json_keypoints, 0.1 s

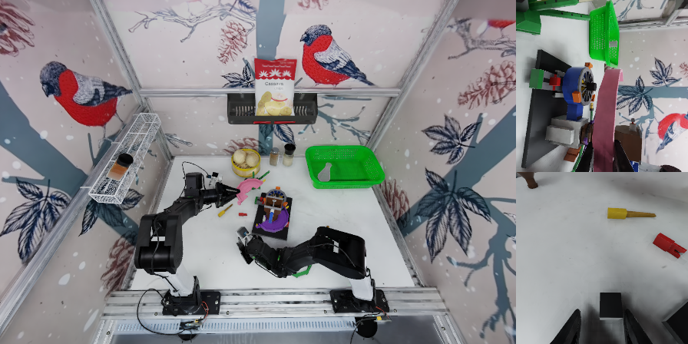R 222 130 24, 61 60 -52, 71 -71 2, 39. L 376 154 168, 30 -92 -24, 3 -25 97, 16. Camera -127 74 901, 65 -1 -76, -1 -100 1
{"right": {"points": [148.3, 58.7, 86.0, 201.0, 151.3, 23.4, 243.0, 109.2, 24.6]}, "left": {"points": [340.1, 264.8, 197.0, 377.0, 149.8, 185.1, 376.0, 158.6, 150.4]}}

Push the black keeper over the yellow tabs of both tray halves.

{"right": {"points": [157.9, 63.0, 82.7, 211.3, 156.3, 21.6, 253.1, 114.0, 22.5]}, "left": {"points": [340.1, 264.9, 197.2, 376.8, 151.9, 177.7, 376.3, 156.8, 158.3]}}
